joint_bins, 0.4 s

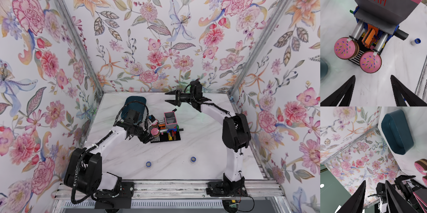R joints 20 119 93 7 -56 105, 466 20 252, 21 96 -19, -54 -4 -84, 41. L joints -19 80 50 -32 27 27, 280 127 123, 26 -57 -78, -82 -56 13, 77. Camera -124 71 882, 63 -1 -77, 0 -100 1

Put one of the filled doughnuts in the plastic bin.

128 128 128 128 128 128 113 128 128 128 128 129 128 210
